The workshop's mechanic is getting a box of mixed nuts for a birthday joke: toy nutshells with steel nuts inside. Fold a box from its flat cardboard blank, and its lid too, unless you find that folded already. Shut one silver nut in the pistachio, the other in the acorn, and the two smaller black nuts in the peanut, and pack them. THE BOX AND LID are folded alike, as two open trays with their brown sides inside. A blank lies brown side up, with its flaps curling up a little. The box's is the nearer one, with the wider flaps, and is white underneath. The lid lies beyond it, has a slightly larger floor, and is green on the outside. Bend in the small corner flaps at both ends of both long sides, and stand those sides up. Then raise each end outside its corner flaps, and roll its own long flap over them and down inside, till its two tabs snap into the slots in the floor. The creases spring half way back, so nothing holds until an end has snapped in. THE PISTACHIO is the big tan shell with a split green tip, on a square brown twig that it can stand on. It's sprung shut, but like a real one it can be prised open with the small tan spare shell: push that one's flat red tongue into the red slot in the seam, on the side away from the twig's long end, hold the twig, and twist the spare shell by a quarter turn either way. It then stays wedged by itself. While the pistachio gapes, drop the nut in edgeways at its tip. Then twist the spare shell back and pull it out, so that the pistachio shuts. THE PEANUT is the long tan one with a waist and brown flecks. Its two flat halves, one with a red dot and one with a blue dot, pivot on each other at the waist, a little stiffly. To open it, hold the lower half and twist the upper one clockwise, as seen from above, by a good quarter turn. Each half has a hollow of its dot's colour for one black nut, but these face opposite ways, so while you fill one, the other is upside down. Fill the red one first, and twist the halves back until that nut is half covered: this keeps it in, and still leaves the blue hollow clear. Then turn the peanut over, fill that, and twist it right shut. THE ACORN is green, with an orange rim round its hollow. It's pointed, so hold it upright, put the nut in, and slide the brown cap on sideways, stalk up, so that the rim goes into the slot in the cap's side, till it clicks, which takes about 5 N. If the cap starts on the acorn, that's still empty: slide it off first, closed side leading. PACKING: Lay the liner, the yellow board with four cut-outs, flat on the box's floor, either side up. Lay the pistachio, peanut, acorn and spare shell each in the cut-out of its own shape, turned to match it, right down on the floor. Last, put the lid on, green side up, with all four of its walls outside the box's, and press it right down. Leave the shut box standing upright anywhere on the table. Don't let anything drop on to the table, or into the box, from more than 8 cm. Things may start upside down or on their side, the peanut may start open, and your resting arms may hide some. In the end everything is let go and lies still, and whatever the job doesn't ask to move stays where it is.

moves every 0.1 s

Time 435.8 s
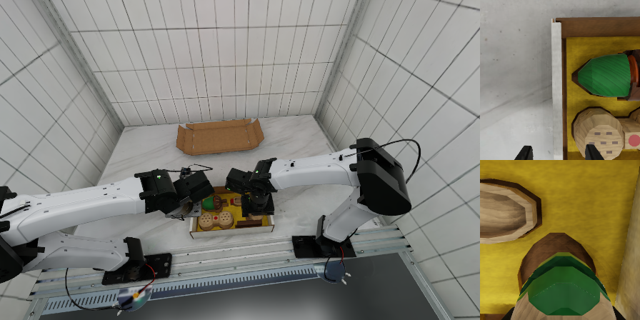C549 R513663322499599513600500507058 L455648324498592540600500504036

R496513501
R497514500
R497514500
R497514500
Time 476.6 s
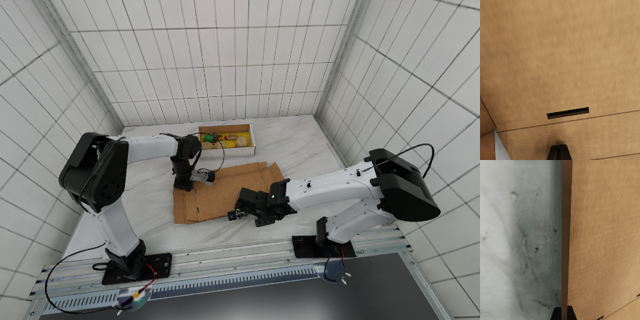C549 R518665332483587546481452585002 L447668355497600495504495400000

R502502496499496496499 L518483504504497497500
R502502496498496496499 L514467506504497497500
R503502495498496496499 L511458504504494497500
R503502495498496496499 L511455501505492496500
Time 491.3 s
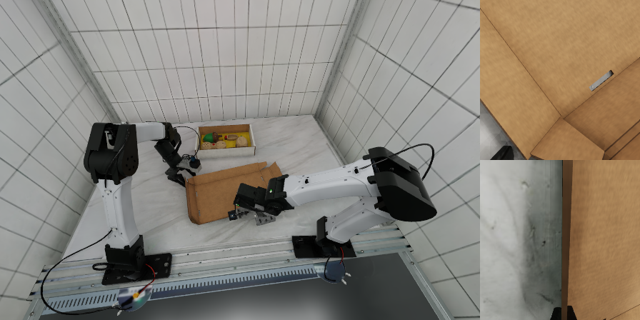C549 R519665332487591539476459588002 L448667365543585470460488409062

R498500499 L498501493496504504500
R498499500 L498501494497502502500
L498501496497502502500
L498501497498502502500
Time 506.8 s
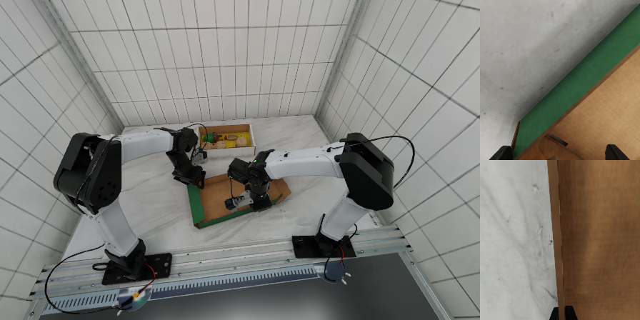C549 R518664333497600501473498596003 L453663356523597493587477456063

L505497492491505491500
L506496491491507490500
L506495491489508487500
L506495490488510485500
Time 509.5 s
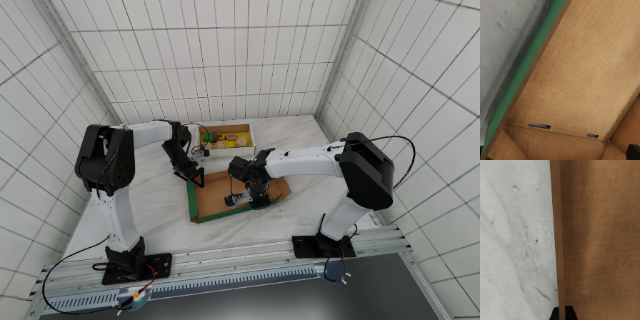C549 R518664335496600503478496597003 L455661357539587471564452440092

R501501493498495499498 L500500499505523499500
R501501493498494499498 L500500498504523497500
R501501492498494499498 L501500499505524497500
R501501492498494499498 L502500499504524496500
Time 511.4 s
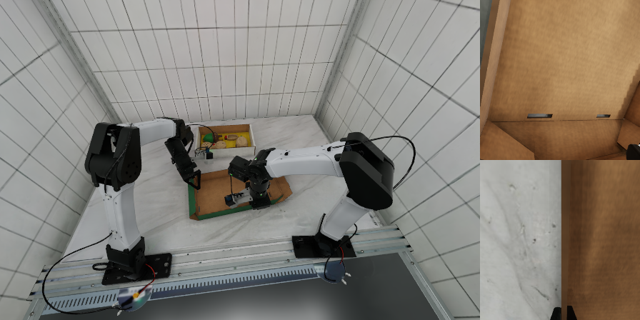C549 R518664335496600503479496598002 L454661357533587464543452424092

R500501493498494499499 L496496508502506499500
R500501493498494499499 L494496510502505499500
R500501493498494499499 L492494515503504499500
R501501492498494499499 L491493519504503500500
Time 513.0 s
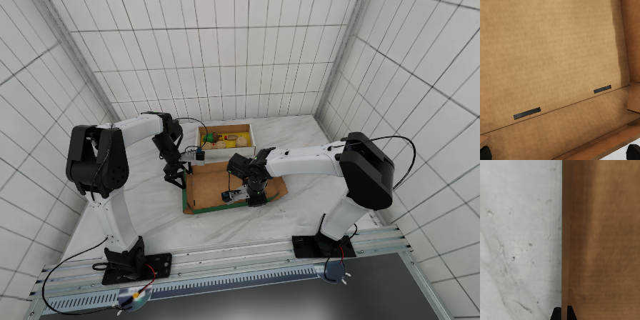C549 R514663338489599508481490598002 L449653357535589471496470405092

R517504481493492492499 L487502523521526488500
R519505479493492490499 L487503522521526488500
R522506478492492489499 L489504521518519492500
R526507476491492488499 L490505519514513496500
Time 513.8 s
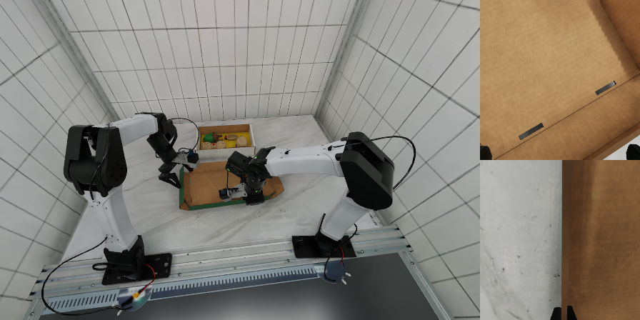C549 R511663340485598510482487598002 L448653358541587472469484406092

R529508474491491486499 L491504517509501502500
R529509474491491486499 L490504517509501503500
R529509475491492486499 L490504518509501503500
R529509475491492487499 L490504518509500503500
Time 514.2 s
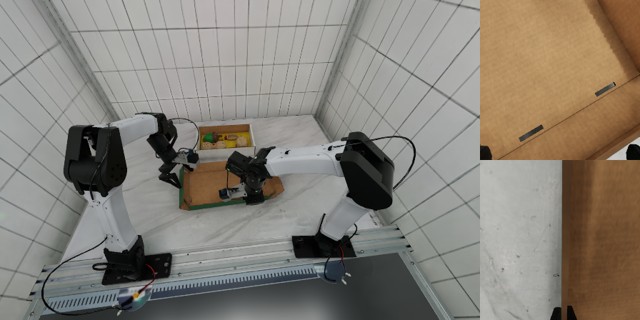C549 R511663340485598510482487597002 L448653358542586471469484406092

R529509475491492486499 L489504518509500503500
R529509475491492486499 L489504518509500503500
R529509475490492487499 L490504518509500503500
R529509475491492487499 L490500515509501504500
R529509475491492487499 L490496513509500504500
R529509475491492486499 L490491512509500503500
R529509475491493486499 L489487511510500503500
R529509475491493487499 L487482514510500503500
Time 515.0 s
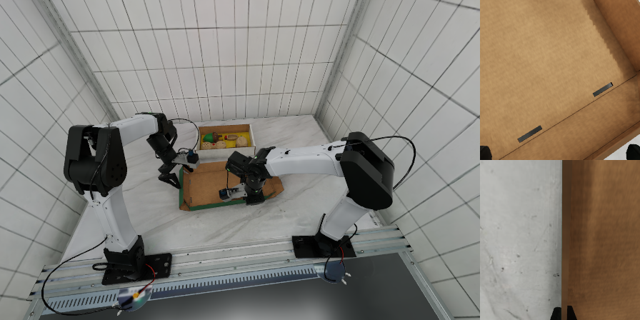C549 R511663340485598510481487597002 L448652357542586470469483407092

R529509475490493487499 L485477516511500503500
R530509476490494487499 L483473519511500503500
R530509475490493486499 L481474521512501504500
R529509474490493486499 L482480521513500504500
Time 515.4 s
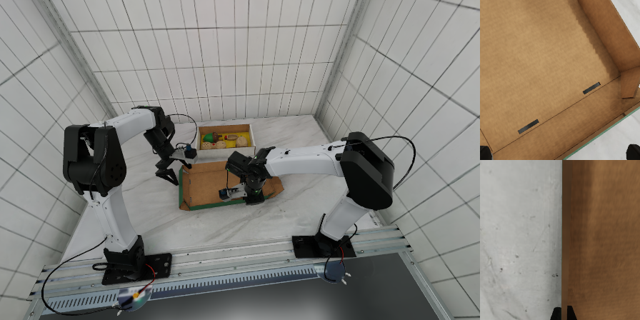C549 R511662340485598511481486597002 L447646357542585469468482407092

R529509474490493486499 L483488518512500504500
R529509474490493486499 L485494517512501504500
R530509474490493486499 L486495519513501504500
R530509474490493486499 L486496520513500504500
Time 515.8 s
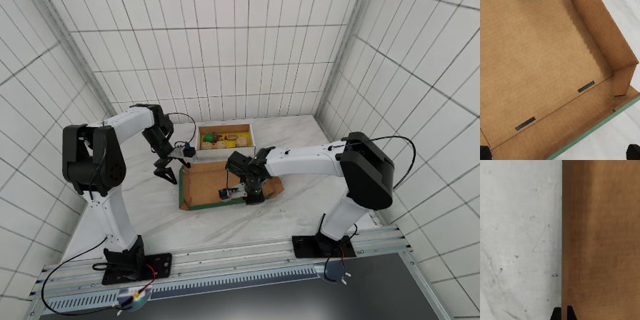C549 R511662340485598511481486597002 L447645356542585468468481407092

R530509475490493487499 L486496521513500504500
R530509475490494487499 L486496521513500504500
R530509475490494487499 L486496521513500504500
R530509475490494487499 L486496521514500504500
R530509475490494486499 L486496522514500504500
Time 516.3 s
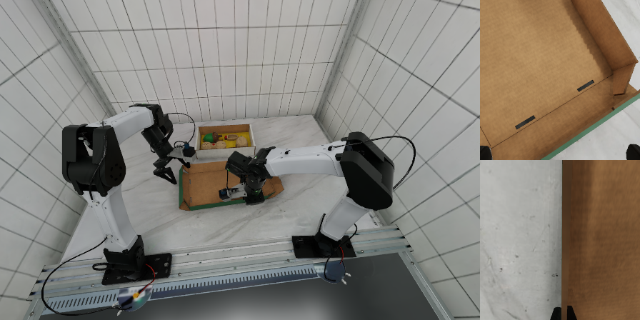C549 R511662340485598511481486597002 L446645357542585468468481407092

R530509475490494486499 L488497520513500504500
R528508476491494487499 L489497519513501504500
R527508477491495488499 L490497519513501504500
R527508477491495488499 L490497519513501504500
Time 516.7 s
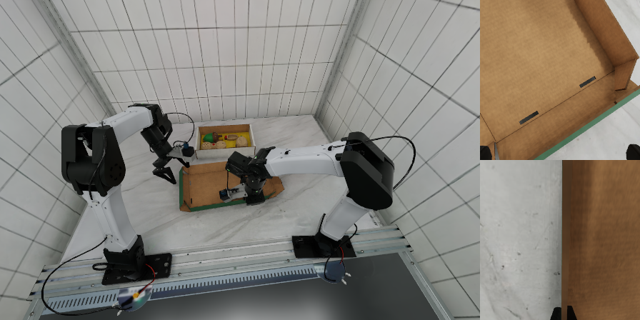C549 R511663340486598511480487597002 L446645357542585468468481407092

R527508477491495488499 L490497519513501504500
R527508477491495488499 L490497519513501504500
R527508477491495488499 L490497519513501504500
R527508478491495488499 L490497519513501504500
R525507479491496489499 L490497519513500505500
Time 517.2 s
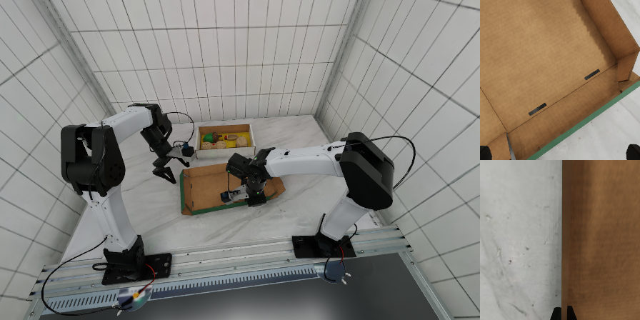C549 R513663338488599509477489597002 L446644358542586470468483407092

R521505482492498491499 L491497518511500504500
R518504485493499492499 L493499514508500503500
R517504485494499493499 L494501511506500503500
R517504485494499493499 L495502509505500502500
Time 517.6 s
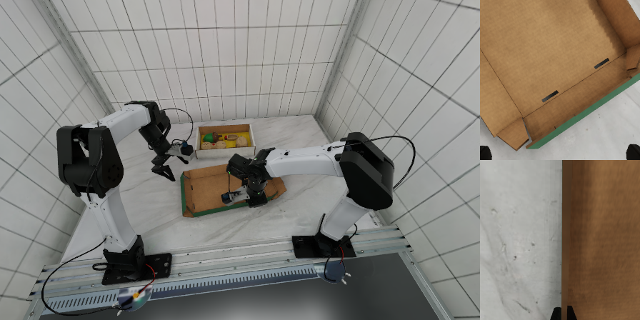C549 R514664338489599508476490596002 L445643360541588474468487406092

R517503485494499493499 L495502508505500502500
R516502486494499493499 L496502508505500502500
R516502487494499493499 L496502508505500502500
R516502487494499493499 L496502508504500502500
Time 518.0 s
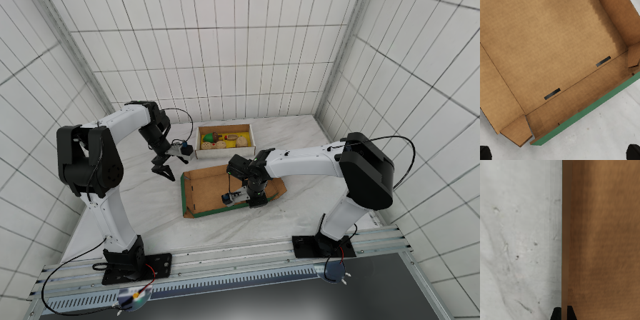C549 R514664338490599508476490596002 L445643360541588475468488406092

R515502487494499493499 L496502507504500502500
R516502487494499493499 L496502507504500502500
R516502487494500493499 L496502507504500502500
R516502487494500493499 L496502507504500502500
R515502487494500493499 L496502507504500502500
R515502487494499493499 L496501506504500502500
R515502487494499493499 L497501505503500501500
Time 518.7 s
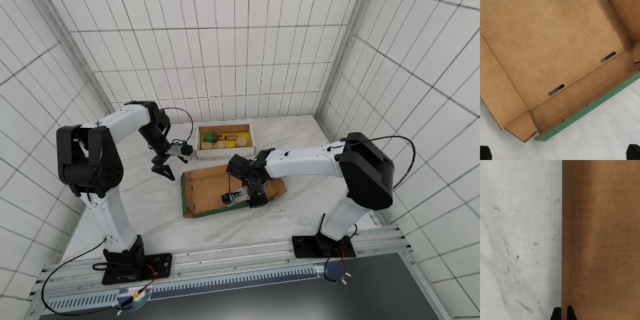C549 R514664338490599508476490596002 L444644361539589477468489406092

R515502487494499493499 L499500503
R515502487494499493499
R515502487494499493499
R514502488495500494499
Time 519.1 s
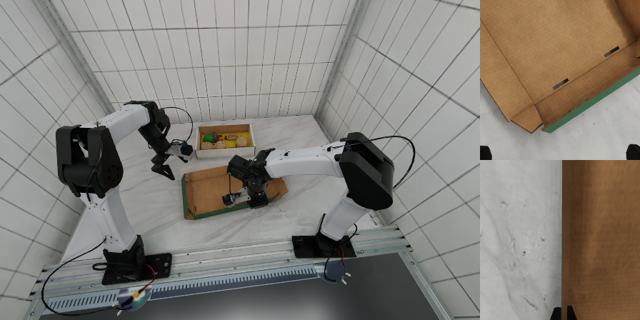C549 R516664336492600506475492597002 L444644362539589478468490406092

R511501491496500495499
R508501494497500497499
R506501495498500498499
R505501496
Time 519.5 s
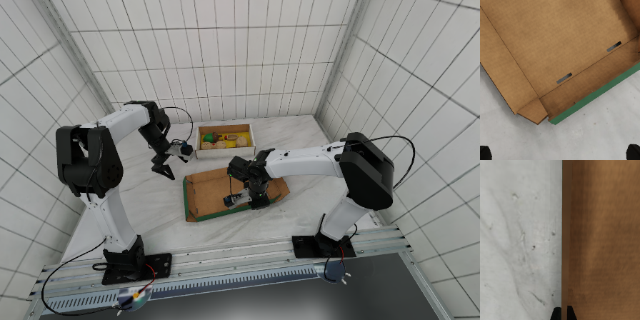C549 R517664335494600504475494597002 L444644362539589478468491406092

R505501496
R505502497 L499514504499501500500
R504503498 L498527508499502500500
R504504498 L497540512498503501500
R503506499 L497551512495503501500
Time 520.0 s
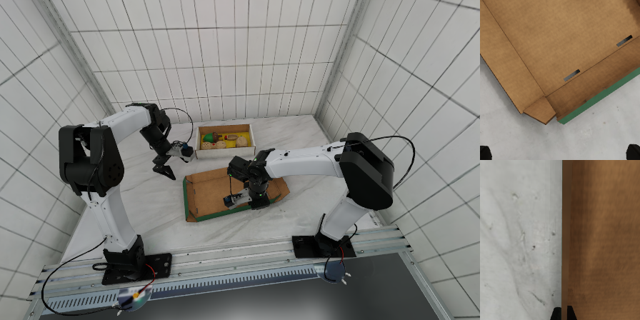C549 R517664335494600504475494597002 L443648364539590479466492406092

R503506499 L498551510495502500500
R503506499 L498546506497501500500
R503505499 L499538503
R503505499 L500535502499500499500
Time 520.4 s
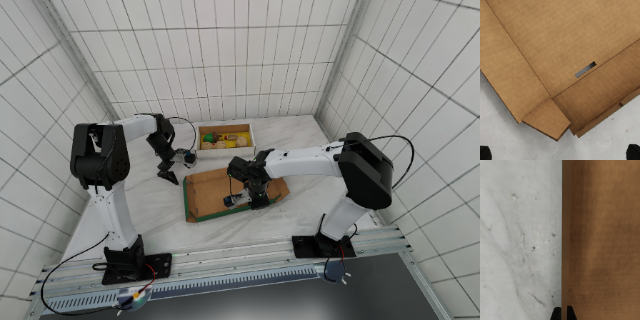C549 R517664335494600504474495597002 L443659366538590478465491407092

R503504499 L501535500
R502503498 L502535498498500498500
R502503498 L507527495498500498500
R502503498 L511519494
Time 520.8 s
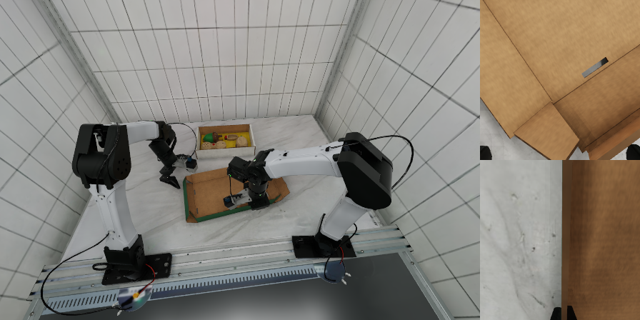C549 R517665335494600504474495597002 L443666366538590478465493407092

R503503499 L514513492498500498500
R503503499 L515508490498499498500
R503503499 L515504487498499498500
R502502498 L513498486500498497500
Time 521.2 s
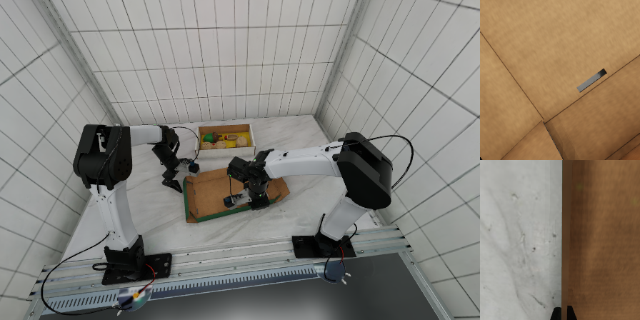C549 R517665335494600504474495596002 L445668363538590478464492407092

R502502498 L512494487502498497500
R502502498 L512493487503498496500
R502502499 L513494485503498496500
R502502499 L514496483502499496500
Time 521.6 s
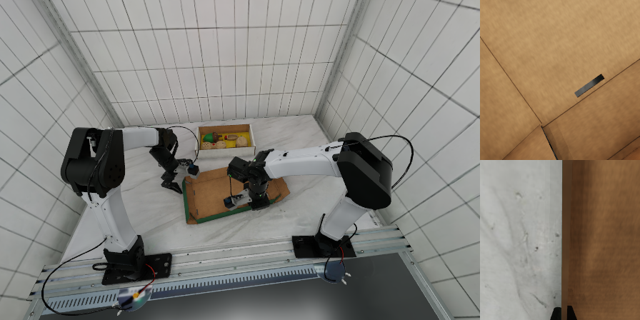C549 R517665335495600503473496596002 L446666361538591485466499406092

R502502500 L514496481501500496500
R501502500 L515497481501500496500
R500502501 L513499483499500497500
R500502501 L513499483497500497500
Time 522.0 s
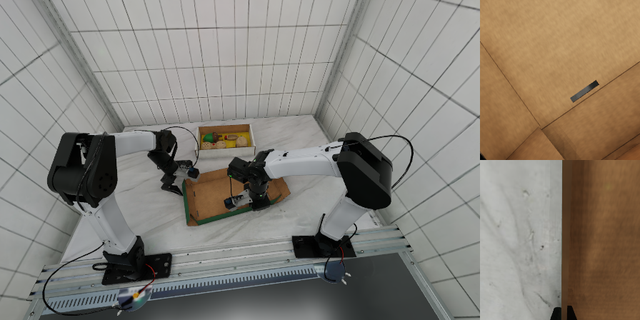C549 R517665334495600502472497596002 L447664358539592491466505406092

R500502502 L513500483496500497500
R500502502 L513501482496500497500
R500502502 L513500481496499497500
R499501504 L513500480496499497500
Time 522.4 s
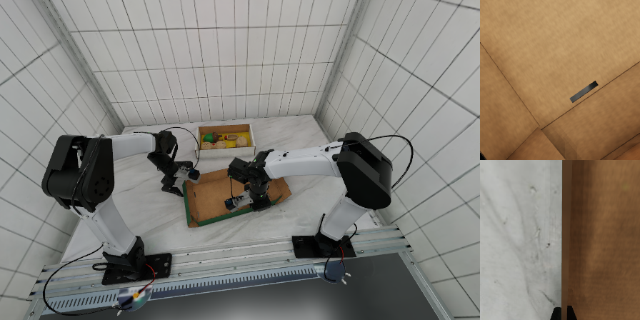C549 R518665334497600501471498596002 L448663357538592493466507406092

R498501504502503500499 L513501480495499498500
R497501505502503501499 L512502482494500497500
R497501505502503501499 L511503484493500497500
R497501505502503501499 L510503484493500497500
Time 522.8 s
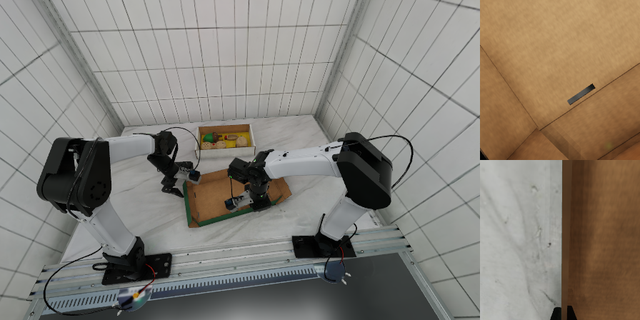C549 R518665334497600500471499596002 L448663356538592495467508406092

R497501505502503501499 L510503484493500497500
R497501505502503501499 L510503484493500497500
R497501505502503501499 L510503484493500497500
R497501505502503501499 L510503484493500497500
R497501505502503501499 L509503486493501497500
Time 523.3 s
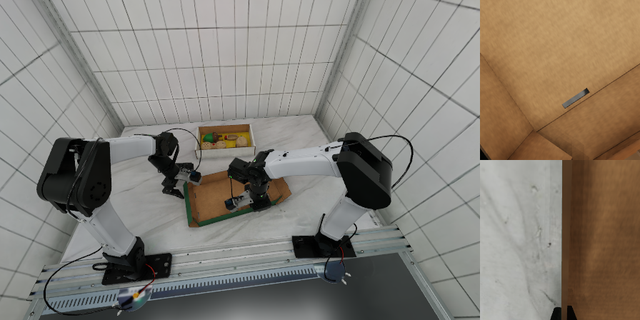C549 R518665334497600500472499596002 L449664355538592493467507406092

R497501505502503501499 L508501489495501496500
R497501505502503501499 L506500492496501497500
R497501505502503501499 L506500493496501497500
R498501505502503501499 L506500493496501497500
R497501505502503501499 L505500493496501497500
R497501505502503501499 L506500493496501497500
R497501505502503501499 L505500493496501497500
R497501505502503501499 L505500493496501497500
R497501505502503501499 L506500493496501497500
R497501505502503501499 L505500493496501497500
R497501505502503501499 L505500493496501497500
R497501505502503501499 L507500489496499497500
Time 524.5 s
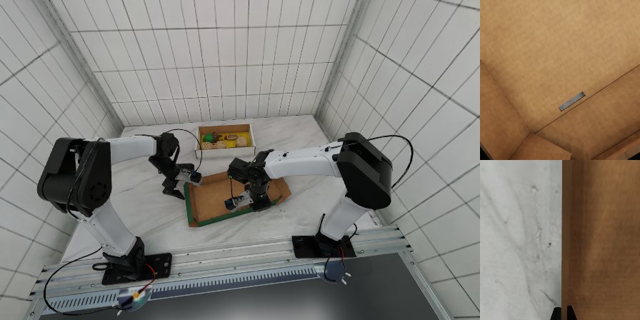C549 R518665334497600500472499596002 L449664354538592493467506406092

R497501505502503501499 L508500486496498498500
R497501505502503501499 L509500484496497498500
R497501505502502501499 L509499485497496499500
R497501505502502501499 L509499488497493501500
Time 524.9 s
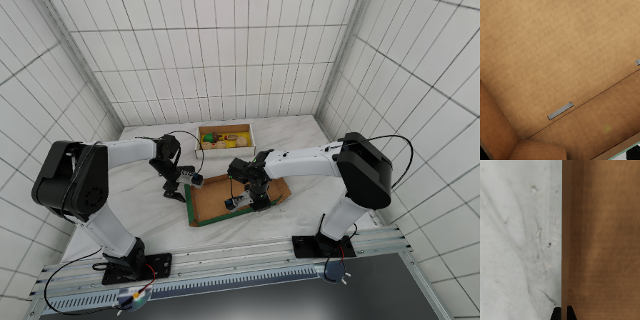C549 R518665334497600500472499596002 L451664351537592493470505405092

R497501505502502501499 L510500488496490504500
R497501505502502501499 L511500489494487505500
R497501505502502501499 L512501490494484506500
R497501505502502501499 L512501492494483506500
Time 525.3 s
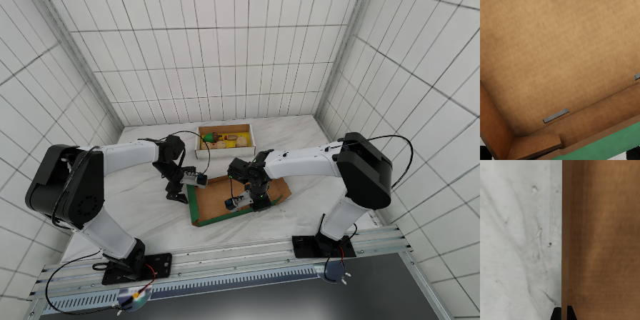C549 R518665333497600500472499596002 L452663350531595497481503402093

R497501505502502501499 L512501493495483507500
R497501505502502501499 L512503494494482507500
R497501505502503501499 L512504493493480507500
R497501505502503501499 L509505492492483504500
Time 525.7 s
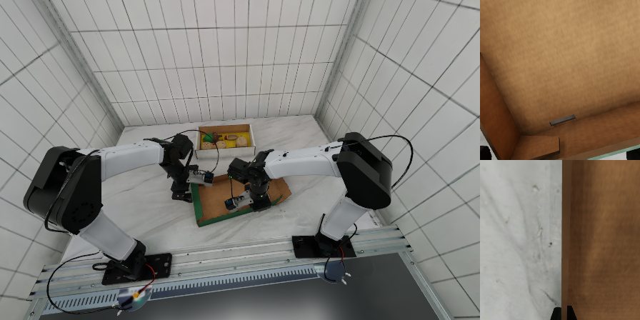C549 R518665333497600500472499596002 L455661351522597503492505400093

R497501505502503501499 L505507491492487502500
R497501505502503501499 L504507491492490500500
R497501505502503501499 L505507491492491499500
R497501505502503501499 L505507491492492498500
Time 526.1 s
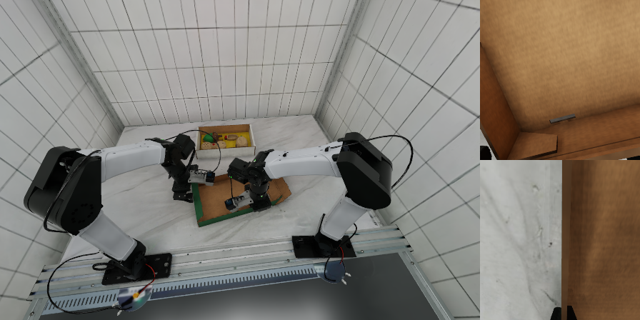C549 R518665333497600500472499596002 L454661350520598503496504400093

R497501505502503501499 L505507491492493498500
R497501505502503501499 L506507491492493498500
R497501505502503501499 L506507491492493498500
R497501505502503501499 L506507491492493498500
R497501505502503501499 L506507491492493498500
R497501505502503501499 L506507491492493498500
R497501505502502501499 L506507491492494497500
R497501505502502501499 L506507491492494497500
R497501505502503501499 L506508493498493498500
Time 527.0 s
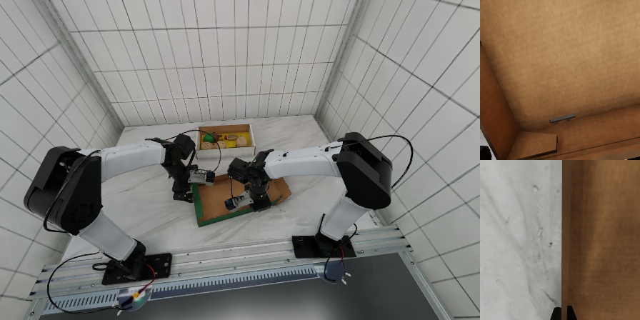C549 R518665333497600500472499596002 L454661350520598504497504400093

R497501505502503501499 L506509495503492499500
R497501505502503501499 L507510496506491500500
R497501505502503501499 L508511497506491500500
R496501506502503501499 L508511500500492499500
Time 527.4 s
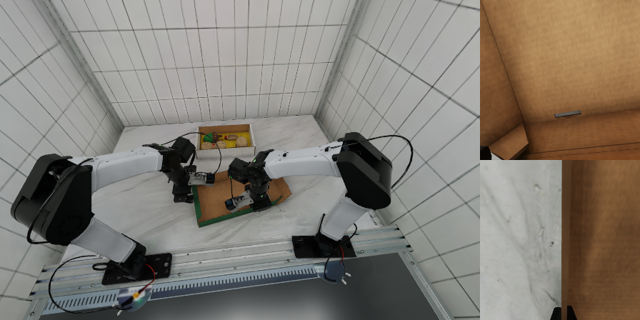C549 R518665333497600500472499596002 L453661351516598514503514401093

R496501506502503501499 L507511502495493498500
R496501506502503501499 L506512505492494497500
R496501506502503501499 L505512508490493498500
R496501506502503501499 L503512510490492497500
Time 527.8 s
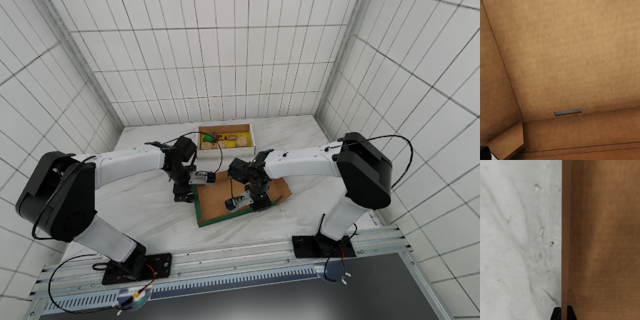C549 R518665333497600500472499596002 L453661351513599510504510401093

R496501506502502501499 L501513511490490497500
R496501506502502501499 L500514509492486497500
R496501506502502501499 L499514506494481497500
R496501506502502501499 L497514505495477498500
